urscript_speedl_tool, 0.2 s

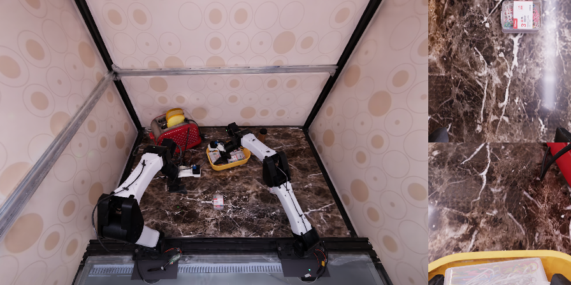R -9 813 587, -78 62 -13, -24 -9 97, 80. L -135 731 383, 42 91 -1, 0 -2 -100, 89. Camera 880, -1 76 65, 100 1 0

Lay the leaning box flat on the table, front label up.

speedl(in_tool([-0.008, -0.001, 0.009, 0.01, -0.01, 0.01]), a=5) # right
rq_move(147) # right
speedl(in_tool([0.000, 0.000, 0.000, 0.00, 0.00, 0.00]), a=5) # left
rq_move(28) # left
